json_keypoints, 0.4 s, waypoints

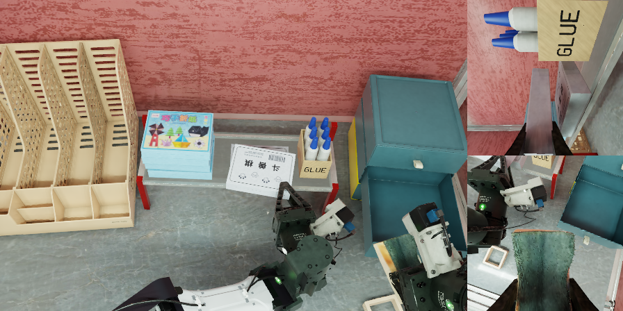R 222 -289 282, 53 18 -83, 31 -95 0, 47. L 423 -119 184, 98 19 0, 0 0 -100, 23. Camera -22 -14 925, 58 -1 -82, 2 -100 2
{"right": {"points": [158.8, -310.7, 382.2, 211.5, -257.5, 282.5, 232.7, -321.2, 282.3]}, "left": {"points": [305.1, -142.7, 183.6, 422.9, -119.4, 162.3, 422.7, -119.4, 205.6]}}

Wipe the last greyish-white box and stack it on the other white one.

{"right": {"points": [158.8, -310.7, 382.1, 212.4, -260.1, 282.5, 231.8, -319.0, 282.3]}, "left": {"points": [304.5, -145.0, 178.6, 422.1, -121.5, 168.3, 422.3, -122.0, 188.3]}}
